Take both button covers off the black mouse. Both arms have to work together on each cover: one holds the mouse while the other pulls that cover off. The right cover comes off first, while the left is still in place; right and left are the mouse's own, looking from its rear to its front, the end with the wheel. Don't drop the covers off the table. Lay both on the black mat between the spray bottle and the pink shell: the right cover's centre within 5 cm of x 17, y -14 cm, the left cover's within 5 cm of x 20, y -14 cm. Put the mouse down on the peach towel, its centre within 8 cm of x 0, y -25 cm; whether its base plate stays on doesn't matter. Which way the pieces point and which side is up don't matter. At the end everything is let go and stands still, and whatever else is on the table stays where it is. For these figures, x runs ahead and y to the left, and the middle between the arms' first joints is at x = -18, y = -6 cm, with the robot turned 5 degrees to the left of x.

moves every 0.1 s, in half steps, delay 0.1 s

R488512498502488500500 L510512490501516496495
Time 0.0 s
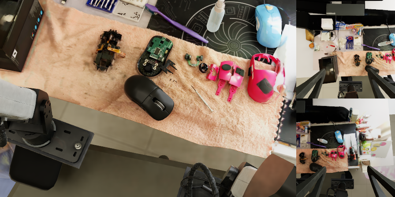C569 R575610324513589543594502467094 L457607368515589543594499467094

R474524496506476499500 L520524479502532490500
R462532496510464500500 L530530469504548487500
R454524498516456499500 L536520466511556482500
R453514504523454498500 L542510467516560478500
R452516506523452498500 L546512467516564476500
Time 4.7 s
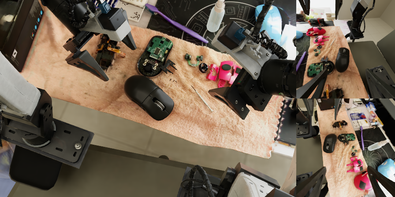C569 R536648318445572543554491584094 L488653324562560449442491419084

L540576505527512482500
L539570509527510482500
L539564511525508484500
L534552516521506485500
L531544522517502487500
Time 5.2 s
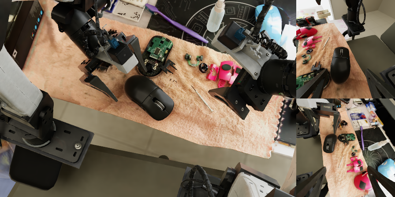C569 R536648318445572543554491584094 L492667319560560448433502426084

L527538523514498490500
L523534520512498492500
L521528518509496493500
L521524518507496493500
L519524518507496495500
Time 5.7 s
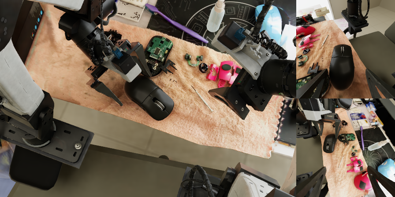C569 R536648318445572543554491584094 L494673319561561449432507427084

L520522516507496495500
L520522516505496495500
L518516513505496495500
L516512515505496495500
L514506515505496495500
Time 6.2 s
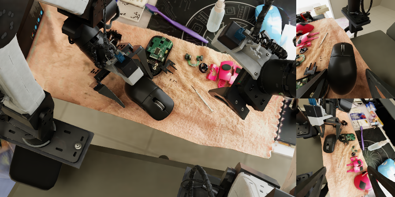C569 R536648318445572543554491584094 L495676319561561449432508427084

L514504513505496497500
L514504513505496497500
L512504512505496497500
L510504512
L507502509
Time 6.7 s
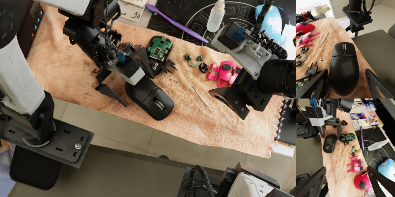C569 R536648318445572543554491584094 L496677320562561451433509426084

L505500505
hold
hold
hold
hold
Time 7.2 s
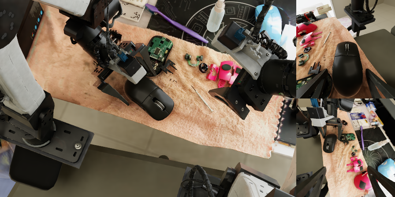C569 R536648318445572543554491584094 L497677321563561452434511426084

R492508499504496499460 L498500498498502500465
R484518497508492499460 L498500500500502500465
R476526496512488500480 L498500500500502500481
R470532495516484501500 L498498500500502500487
R470526499520484499500 L498498500500502500487
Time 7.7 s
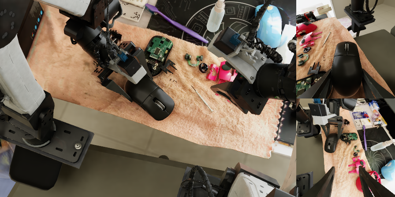C569 R534651317444572540551492586055 L497677321563560452434510426062

R469522503524484500500 L498498500500500500487
R467520502526482502492 L502482500498496502490
R467520504526482502492 L506466501496492501490
R467518504526482504500 L511462506491478503490
R467518504528482505500 L516460511489464502490
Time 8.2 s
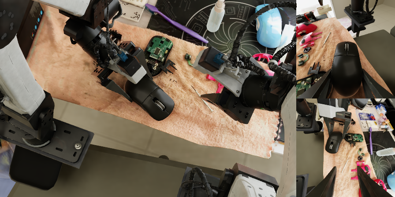C569 R529658315441570540543485589047 L497676321564561452435510425062

R475508506524488504500 L515470509489468502490
R477506506524488504500 L516482511488466500490
R476504508522488504500 L519488518490466498490
R475508504519488505500 L521488520492466497490
R479504503517490505500 L521484520499476494490
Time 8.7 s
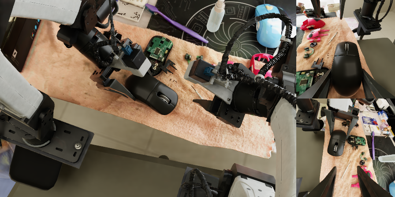C569 R526661315438567541536478591047 L498673321569561460450500414062

R481502505517490505500 L522480524501478492490
R479502504517490505500 L522482524501476492490
R475506502517488507500 L521482522499474492490
R476508500517488507500 L523482522499474492490
R482502501515492507500 L520482524503480492490
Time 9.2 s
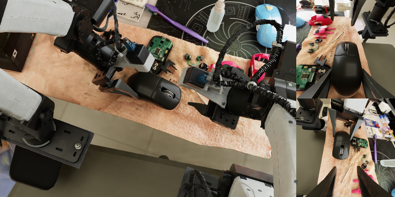C569 R523664315436566541532475591047 L499673322573560467463495407062

R485496504513494506500 L518482523505486493490
R487492504513494506500 L515484521508492491490
R487492502511494506500 L513486518510494492490
R487494502511496506500 L511486516512496492490
R488494500509496506500 L511486516512496492490
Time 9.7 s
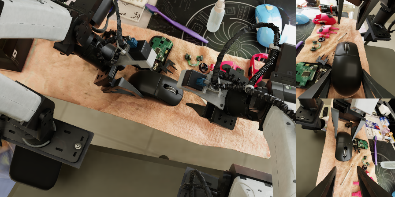C569 R523664315436564541531473591047 L500673323574560470469492405062

R490496500507496505500 L512486514511498494490
R494496501506498503500 L508492512507498495490
L505496507
L501500504
hold
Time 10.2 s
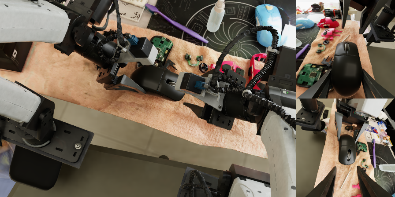C569 R521663315433561543529469590047 L501671325577559474470497405062

hold
hold
R479506503498502502500
R461510505498504502500
R462510508498508502500
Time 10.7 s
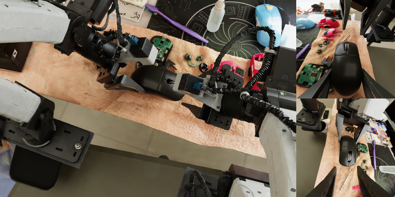C569 R518664314432560541527469591047 L501671325577559474470497405062

R476510520496516499500
R489508529498520498500
R489510529498518498500
R493510527498518498500
R499506528501516496500
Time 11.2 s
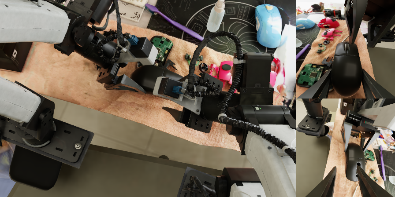C569 R510666313430559540527471592047 L501671325577559474470497405062

R503510527501516496500
R508516524501514494500
R509522520501512494500
R509520520501512494500
R509516518501510494500
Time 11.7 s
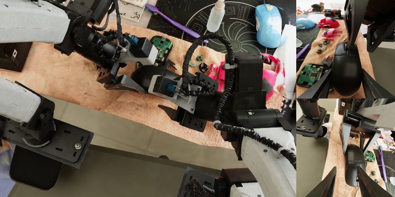C569 R508667315430558542530470591047 L501671325577559474470497405062

R511510518501510494500
R511510516501510494500
R512510514499510494500
R512510514499510494500
R512508514499510494500
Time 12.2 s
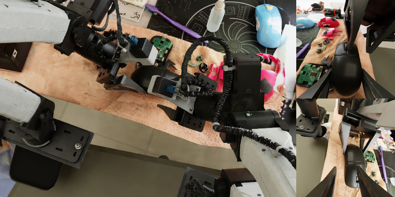C569 R508668315430558543531470590047 L501671325577559474470497405062

R510506512499508496500
R507502509501506496500
R505502505
R504500503
R504502503
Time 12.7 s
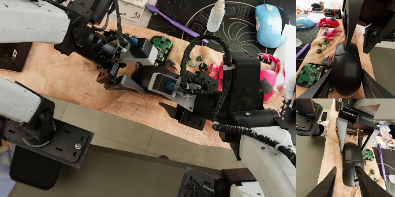C569 R509668317433559545533470589047 L501671325577559474470497405062

R504502503
R504502503
R504500503
hold
R502500502500500500470
R502500500500500500470
R501502496496500501485
R499504492496498501493
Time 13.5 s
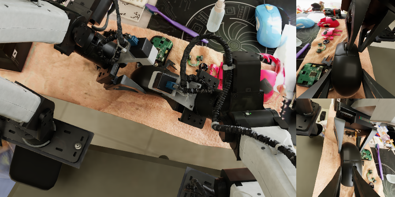C569 R509668318434559547533467589025 L501671325577559474470497405062

R499504492496498501493
R499502494496498501493
R499492492
R499480492
R501468492
R502462490498498500504
R510454488
R518446487 L497506506
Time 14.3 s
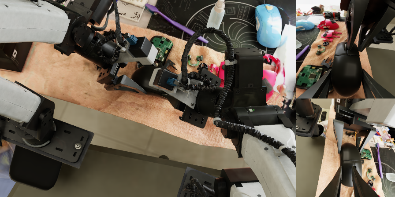C569 R510665317434561545534471589023 L502670324578556472469496405062

R516458489 L495508507505498507490
R500468490504492503500 L497508508505498505490
R488476490507488505500 L497506506505500505490
R487476496509488506500 L499504504
R486470502513490506500
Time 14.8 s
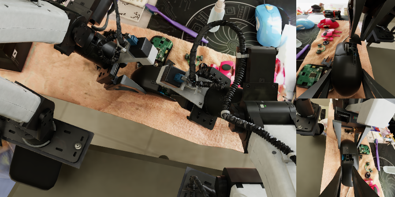C569 R514663315437565544536474590023 L501671325577558474470497405062

R485470504513490508500
R489472506513492506500
R491478505509494506500 L502496500
R495486505508496503500 L502496500
R499492504 L502496500
